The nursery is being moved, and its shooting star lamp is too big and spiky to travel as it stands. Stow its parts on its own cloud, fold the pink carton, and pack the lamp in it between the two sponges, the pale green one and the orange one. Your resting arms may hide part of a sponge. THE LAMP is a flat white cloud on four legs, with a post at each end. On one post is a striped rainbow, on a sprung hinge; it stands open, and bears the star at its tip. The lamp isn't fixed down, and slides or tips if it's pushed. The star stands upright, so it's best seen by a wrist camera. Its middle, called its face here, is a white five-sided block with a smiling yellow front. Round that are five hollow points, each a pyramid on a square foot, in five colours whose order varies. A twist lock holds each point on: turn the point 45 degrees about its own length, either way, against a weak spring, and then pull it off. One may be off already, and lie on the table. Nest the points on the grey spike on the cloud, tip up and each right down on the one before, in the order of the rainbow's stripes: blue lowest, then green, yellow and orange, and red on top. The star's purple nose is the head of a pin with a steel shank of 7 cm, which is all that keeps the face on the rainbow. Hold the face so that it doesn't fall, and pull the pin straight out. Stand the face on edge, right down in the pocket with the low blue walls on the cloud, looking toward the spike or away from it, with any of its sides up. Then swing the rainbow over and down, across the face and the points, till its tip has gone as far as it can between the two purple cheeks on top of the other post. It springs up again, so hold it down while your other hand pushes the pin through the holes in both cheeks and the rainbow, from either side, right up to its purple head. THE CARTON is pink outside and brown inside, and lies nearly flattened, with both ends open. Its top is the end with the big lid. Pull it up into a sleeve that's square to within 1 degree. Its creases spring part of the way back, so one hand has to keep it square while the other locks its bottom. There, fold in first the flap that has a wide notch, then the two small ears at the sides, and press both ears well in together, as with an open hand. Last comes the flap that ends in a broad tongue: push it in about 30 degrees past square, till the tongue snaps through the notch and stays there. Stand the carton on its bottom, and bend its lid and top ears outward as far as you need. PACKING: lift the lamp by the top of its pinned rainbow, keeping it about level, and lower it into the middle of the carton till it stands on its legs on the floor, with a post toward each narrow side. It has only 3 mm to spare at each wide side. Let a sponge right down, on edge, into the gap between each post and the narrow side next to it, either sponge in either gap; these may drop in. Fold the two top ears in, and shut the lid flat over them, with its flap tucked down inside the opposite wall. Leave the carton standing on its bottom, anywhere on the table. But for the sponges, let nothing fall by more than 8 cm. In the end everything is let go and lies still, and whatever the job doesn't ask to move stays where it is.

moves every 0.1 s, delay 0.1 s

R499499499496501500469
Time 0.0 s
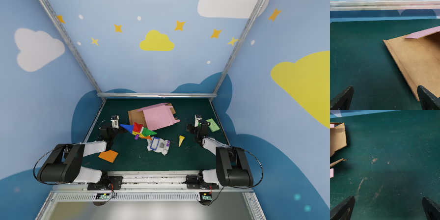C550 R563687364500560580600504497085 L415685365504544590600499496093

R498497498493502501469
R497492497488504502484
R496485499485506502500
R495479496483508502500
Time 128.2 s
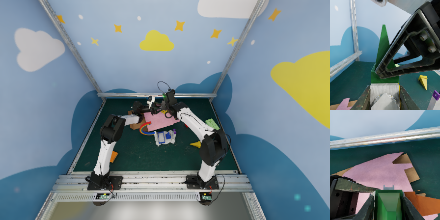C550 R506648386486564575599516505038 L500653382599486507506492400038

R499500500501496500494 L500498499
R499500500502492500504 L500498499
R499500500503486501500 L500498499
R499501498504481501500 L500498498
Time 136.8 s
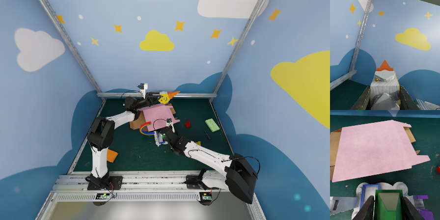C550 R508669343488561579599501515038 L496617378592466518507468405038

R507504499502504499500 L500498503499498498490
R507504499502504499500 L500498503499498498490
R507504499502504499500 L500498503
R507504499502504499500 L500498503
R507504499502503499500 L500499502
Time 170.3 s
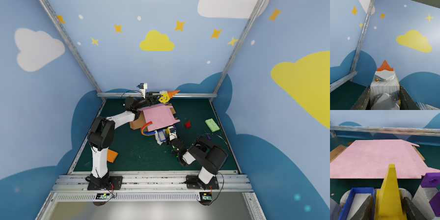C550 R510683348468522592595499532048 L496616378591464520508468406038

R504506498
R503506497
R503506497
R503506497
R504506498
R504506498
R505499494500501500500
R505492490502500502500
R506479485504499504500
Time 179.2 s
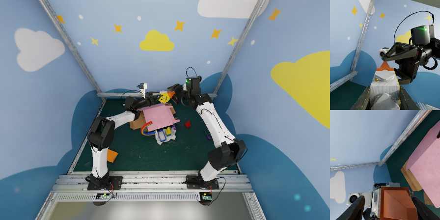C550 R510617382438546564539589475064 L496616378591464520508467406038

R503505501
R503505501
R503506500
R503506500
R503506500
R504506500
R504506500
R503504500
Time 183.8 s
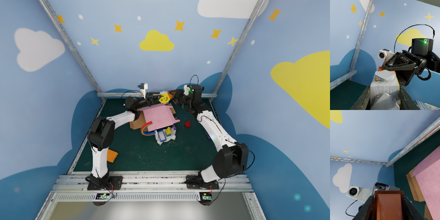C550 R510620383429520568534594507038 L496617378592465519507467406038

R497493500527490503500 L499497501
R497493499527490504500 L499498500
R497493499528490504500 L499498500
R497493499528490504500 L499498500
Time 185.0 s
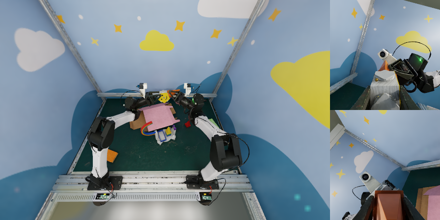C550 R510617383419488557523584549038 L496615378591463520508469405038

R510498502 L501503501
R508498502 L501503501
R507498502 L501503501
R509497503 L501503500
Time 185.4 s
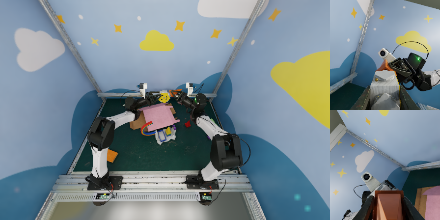C550 R513616383418488556522584550038 L496615378591463520508469405038

R510496504 L501503501
R510495504 L501503501
R507495504 L501503500
R505496503 L501503500
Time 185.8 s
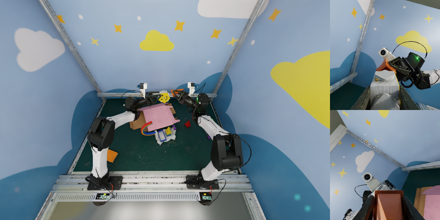C550 R516615384418488557522584550038 L496616378591463520508468405038

R503497503 L501503500
R502499503 L501503500
R502499503 L501503500
R502499504 L501502500
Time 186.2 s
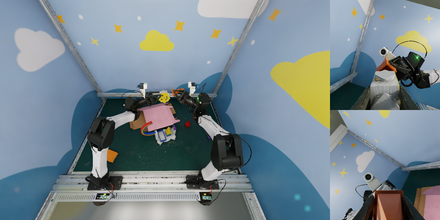C550 R516615383418488556522584550038 L496616378591463520508468406038

R502499504
R502499504
R502499504
R502499504
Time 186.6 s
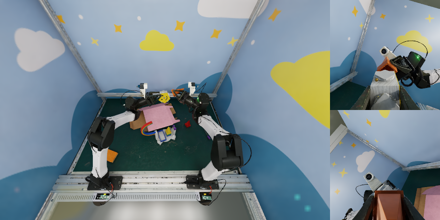C550 R516615383418487556522584551038 L496616379591464520508467406038

R502499503
R502501503
R501501501
hold
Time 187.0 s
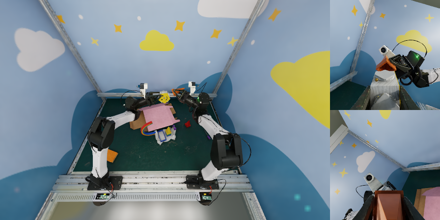C550 R517615384418487556522583551038 L496617378591465520508467406038

hold
R507505496500501496500 L498499500499495502490
R514510492500503491500 L497498499498491504490
R523518485500504484500 L494495498497485508490
R528524476501505479500 L491486496498480510490
R519521477500503483500 L493482496501483507490
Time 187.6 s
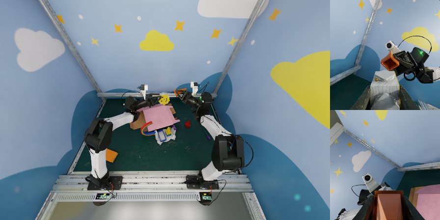C550 R524616383420494560532579551038 L495619378591473530519461410038

R517527476499503481500 L490482496501481508490
R516535476497503479500 L487490498499479511490
R518543472496504475500 L481495494495476514490
R518543469497505474500 L476488488496475514490
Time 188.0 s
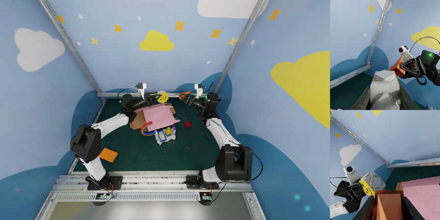C550 R530620377423507563549571551038 L493614376587482546537462415038

R511542469497505474500 L473483480497475514490
R507544471496505474500 L471482475498476514490
R505540477496505479500 L475490480498481512490
R501539478495504480500 L476496478497483511490
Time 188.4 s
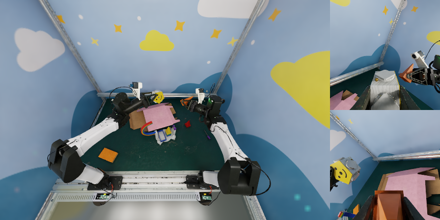C550 R534626370431522568566556549038 L486605367577492564558465426038

R496537478495504481500 L477500475496484511490
R493534477496504481500 L477500469496485511490
R495528480497503485500 L482496475498489509490
R495528481497504485500 L482492473500489507490
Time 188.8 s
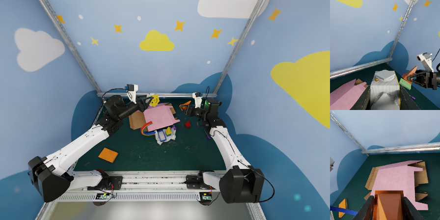C550 R532632365438534571577544546038 L479603357567503574571468437038

R492529481497504484500 L483495471499489507490
R488531478497504483500 L483495464499488508490
R492526482497504486500 L485495472500491506490
R493525483497505485500 L484495473500490506490
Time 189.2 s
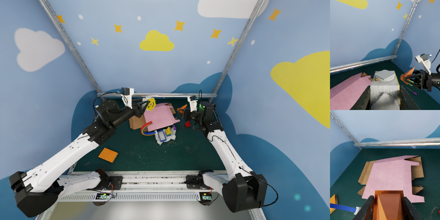C550 R527636361443541571582535545038 L477600346562507578576471442038

R490527483498506484500 L485500472499489507490
R486529480497505483500 L486501468499488508490
R484531478498506481500 L487499462499488507490
R484530479498508479500 L484498463500486507490
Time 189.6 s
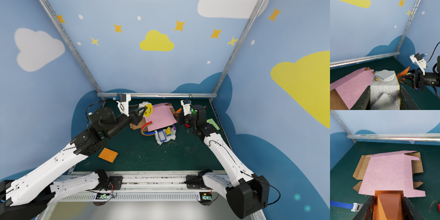C550 R518641356451549572587522543038 L475600332555513582582475449038

R490527483499508482500 L485499475500487505490
R492528484499509482500 L487502477500486505490
R492532486499510481500 L488503475499485504490
R494538487498509483500 L493508469499484504490
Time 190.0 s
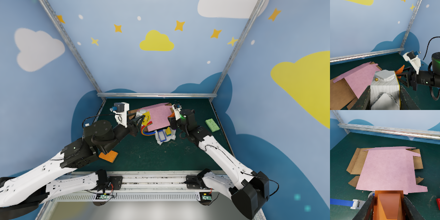C550 R512644351460553575591509541038 L475603323548518586587481455038

R497543490497508486500 L495511467499483504490
R508536495497508490500 L490507482500483502490
R510530499499507494500 L493515489500482503490
R507526500500505497500 L496522491500481504490
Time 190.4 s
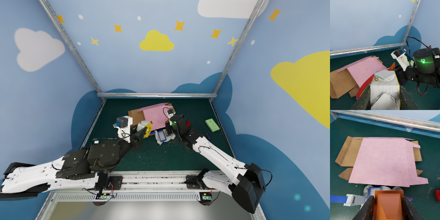C550 R510655349470559575593500537038 L477608312539521590592485464038

R504526499500503498500 L499522489500484504490
R502520498 L503528490499485505490
R501512498 L500532494500484504490
R501507498 L498525497501486503490
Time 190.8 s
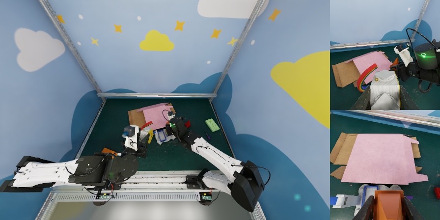C550 R510658349471559575593499536038 L480617308529526592595488473038

R502508497 L497530498501487504490
R503510496 L495533500501487504490
R503510496 L495531502502487505490
R503510496 L493535502502488506490
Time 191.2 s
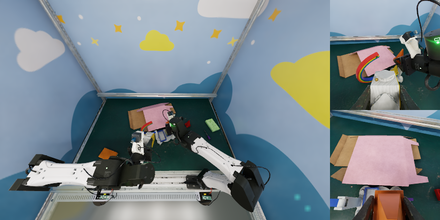C550 R510658350471558576593499536038 L483628307520530593598490482038

R503510496 L490537503503488507490
R503511496 L488536503503488507490
R503511496 L488527503504491508490
R503511496 L486523503505492508490
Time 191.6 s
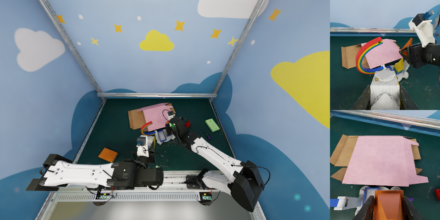C550 R510658350471558576593499536038 L483640307510534594599492492038

R503511496 L483519504505493508490
R503511496 L484520504505494509490
R503509496 L485519504505495510490
R503507497 L486516504506495510490
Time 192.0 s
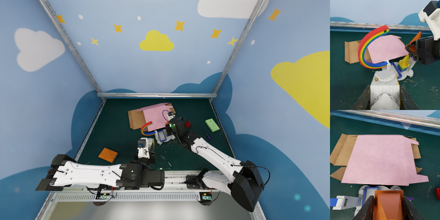C550 R510658349471558576593499536038 L481646307506535594600492497038

R503507497 L487513504506496509490
R502507497 L488511503505497510490
R502507497 L488510503505497510490
R503507497 L488509503505497511490
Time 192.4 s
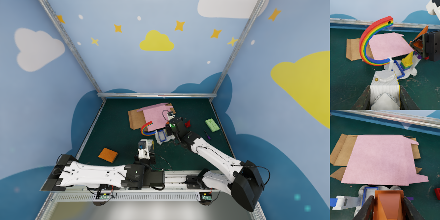C550 R510658349471558576593499536038 L481649307503535594600491500038

R503507497 L488510504505497511490
R502507497 L488508504505498511490
R502507497 L488505504505499511490
R502507497 L488502503505499511490
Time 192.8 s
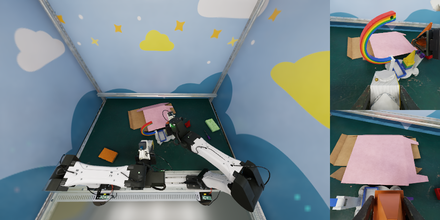C550 R510658349471558576593499536038 L480651307502535594600492501038

R502507497 L489501503505499510490
R502507497 L489501504505499510490
R502506497 L490501504505500511490
R502504498 L490501504505500511490
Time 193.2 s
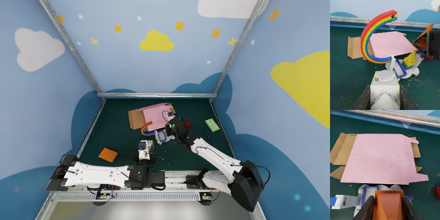C550 R510660349472559576593498535038 L480652307501535594600492502038

R501502499 L490501504505500511490
R501500500 L490500504505500511490
L490500504505500511490
L490500504505499511490
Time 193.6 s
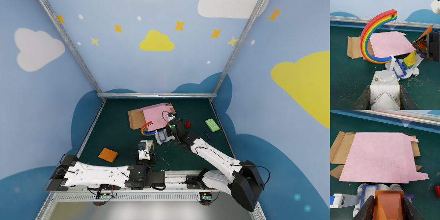C550 R510660349473559576594498535038 L480652307502535594600491502038

L489500503505499511490
L489500503505500511490
L490500504505500511490
L490500504505500511490
L490500504505500511490
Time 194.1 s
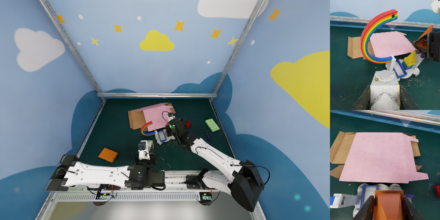C550 R510660349473559576594498535038 L480652307501535594600491502038

L490500503505500511490
L490500504505500511490
L490500504505500511490
L490500503505500511490
L490500503505500511490
L490500504505500511490
L490500504505500511490
L490500503505500511490
L489500504505500511490
L489500504505500512490
R499509500 L489500504505500512490
R499518500 L490499503505500511490
R498526501 L490499503505500511490
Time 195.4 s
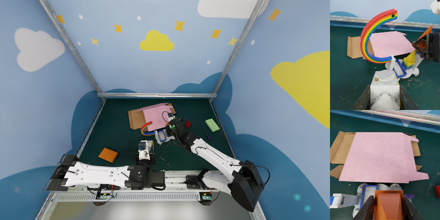C550 R511663348473560576594498535038 L480652307502535594600491502038

R496528502 L490499504505500511490
R494527504 L490499504505500511490
R494526504501500502500 L489499503505500511490
R494521504502500503500 L490499503505500511490
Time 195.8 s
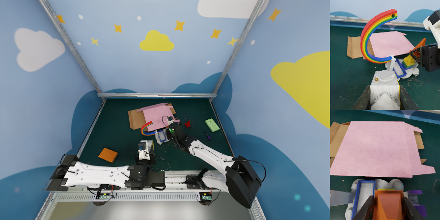C550 R511674348473561575594498535038 L480652307502535594600491502038

R494518504502500503500 L490499504505500511490
R494514504502500503500 L490499504505500511490
R495513503 L490499504505500511490
R495509502 L490499504505500511490
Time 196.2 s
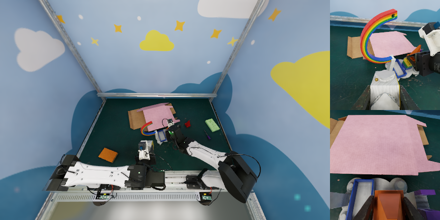C550 R510678349473559576594499535038 L480652307502535594600491502038

R496505501 L490499504505500511490
R496502501 L490499503505500510490
R497503501 L492498503505499508490
R498504500499500500514 L495498502504499506490
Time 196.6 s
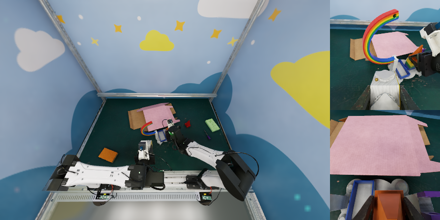C550 R510679349472558577594499535040 L478652308499533594600499501038

R498504500499499499507 L497498502503500504490
R498504500 L499498501
R498504499 L499498501
R498505499 L499498501
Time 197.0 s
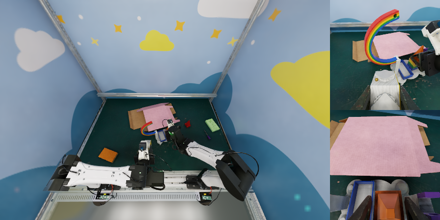C550 R510679349472558577594499535045 L478653308499533594600500501038

R498504500 L499498501
R498504500 L499498501
R498505499 L499498501
R498504499 L499498501
R500500494500499500500
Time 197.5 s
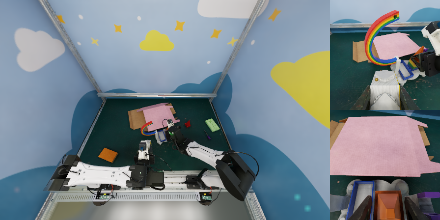C550 R510679349472558577594499535045 L478652308498532595600501501038

R502495488501498502500
R505487478504497504500
R507477472507496507500
R511473470508496508520
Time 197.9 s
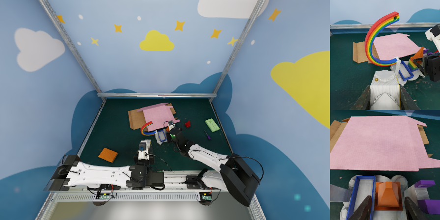C550 R512676343468554578593501537045 L478652308498531595600501501038

R515474472507496507520
R524479477502497502511
R530486479497498497500
R527496483494497494500
